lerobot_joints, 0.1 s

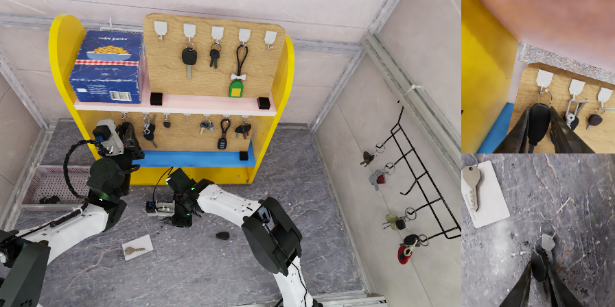R joints 43 128 90 -36 -18 -45, 317 58 14, -1 42 -91, 100 1 0, 23. L joints -21 100 52 57 -21 -12, 489 180 287, 99 0 15, -4 -96 27, 30. Camera 1 2 861, 57 -16 -81, -9 -99 14
{"right_j1.pos": 42.6, "right_j2.pos": 127.7, "right_j3.pos": 89.9, "right_j4.pos": -36.2, "right_j5.pos": -18.2, "right_j6.pos": -45.2, "right_grip.pos": 25, "left_j1.pos": -20.9, "left_j2.pos": 100.5, "left_j3.pos": 51.8, "left_j4.pos": 57.0, "left_j5.pos": -20.7, "left_j6.pos": -11.7, "left_grip.pos": 32}

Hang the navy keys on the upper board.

{"right_j1.pos": 42.5, "right_j2.pos": 127.9, "right_j3.pos": 89.8, "right_j4.pos": -36.4, "right_j5.pos": -17.9, "right_j6.pos": -45.3, "right_grip.pos": 19, "left_j1.pos": -20.5, "left_j2.pos": 100.4, "left_j3.pos": 51.6, "left_j4.pos": 57.7, "left_j5.pos": -20.0, "left_j6.pos": -11.6, "left_grip.pos": 26}
